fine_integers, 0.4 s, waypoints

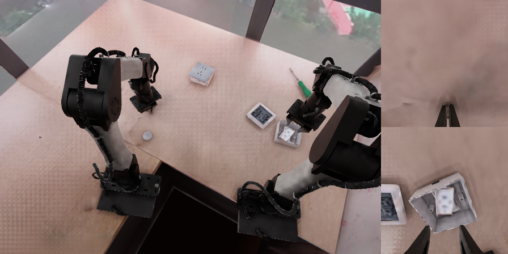R 265 -310 76, -1 -1 -100, -58 -82 1, 37. L 291 237 13, -3 0 -100, 72 -70 -2, 4. Camera -114 6 733, 44 7 -90, 15 -99 0
26520,-30972,7632,29858,-9490,-116,3663,29082,23650,1336,-28827,-12220,394,408

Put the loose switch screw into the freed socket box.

26344,-32047,11078,29641,-9454,1122,3582,29233,18755,5308,-29882,-11063,-24,0
